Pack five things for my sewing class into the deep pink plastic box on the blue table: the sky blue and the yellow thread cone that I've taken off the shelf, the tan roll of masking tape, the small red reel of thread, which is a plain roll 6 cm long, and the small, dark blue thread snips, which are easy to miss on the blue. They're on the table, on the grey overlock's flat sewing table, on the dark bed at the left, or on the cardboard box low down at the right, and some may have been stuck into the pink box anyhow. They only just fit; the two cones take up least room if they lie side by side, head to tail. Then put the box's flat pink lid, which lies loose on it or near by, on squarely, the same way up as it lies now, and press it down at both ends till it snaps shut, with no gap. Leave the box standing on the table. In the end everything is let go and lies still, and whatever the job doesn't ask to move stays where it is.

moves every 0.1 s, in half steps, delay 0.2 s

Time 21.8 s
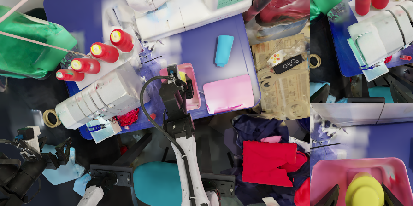C605 R478687256490576564599499516063 L384633203498589546600500504092

hold
hold
hold
hold
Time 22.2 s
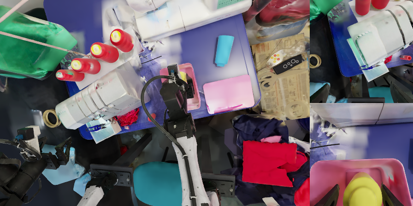C605 R478687257489576564599499517063 L384633203498589546600500504092

R500500498500500500495
R500500498500500500495
R500500498500500500492
R500502498500500500492
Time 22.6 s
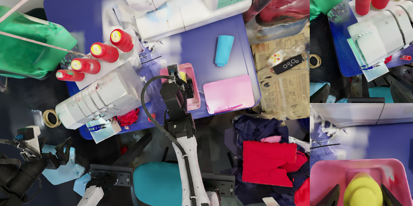C605 R478687257489576564599500517059 L384633203498589546600500504092

R500502498500500500492
R500502498500500500492
R500502496500500500492
R500502496500500500495
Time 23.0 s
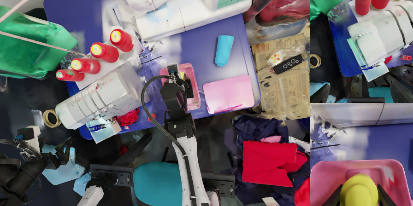C605 R478687257489575565599500517049 L384633203498589546600500504092

R500502496500500500495
R500504496498500500506
R500502496
hold
